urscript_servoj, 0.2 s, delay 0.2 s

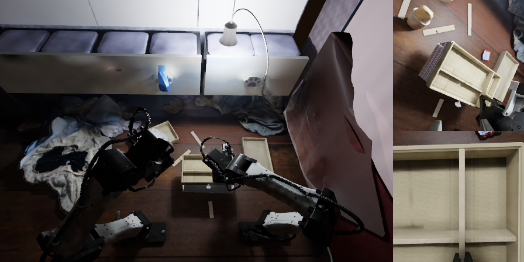R joints 52 74 60 -62 18 51, 197 -84 146, 38 -2 -93, -3 -100 1, 3. L joints -44 61 94 -88 -10 -77, 166 133 338, 52 -26 -81, 44 -74 52, 32. Camera -132 49 943, 56 -2 -83, -1 -100 2
servoj([0.9048, 1.2930, 1.0399, -1.0879, 0.3139, 0.8950]) # right
rq_move(248) # right
servoj([-0.7659, 1.0628, 1.6325, -1.5392, -0.1810, -1.3412]) # left
rq_move(169) # left

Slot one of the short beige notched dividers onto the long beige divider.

servoj([0.9072, 1.3002, 1.0505, -1.0993, 0.3118, 0.9020]) # right
rq_move(255) # right
rq_move(167) # left
